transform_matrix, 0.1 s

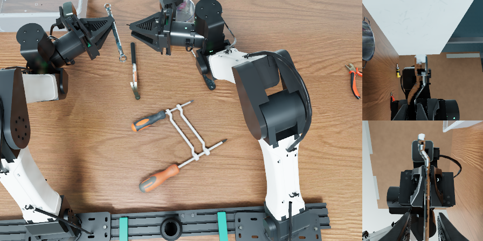R 448 84 188, 12 99 1, 0 1 -100, 25. L 475 149 184, 61 -80 0, 0 1 100, 8. Camera -19 -32 841, 34 1 -94, -1 -100 -2
right matrix: 0.993 0.001 0.120 0.448 -0.120 0.005 0.993 0.084 0.000 -1.000 0.006 0.188; gripper: 0.025
left matrix: 0.795 0.003 0.606 0.475 0.606 0.005 -0.795 0.149 -0.006 1.000 0.002 0.184; gripper: 0.008

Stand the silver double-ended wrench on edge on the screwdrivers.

right matrix: 0.993 0.001 0.122 0.449 -0.122 0.004 0.993 0.092 0.000 -1.000 0.004 0.187; gripper: 0.026
left matrix: 0.795 0.004 0.606 0.475 0.606 0.005 -0.796 0.149 -0.006 1.000 0.002 0.184; gripper: 0.000
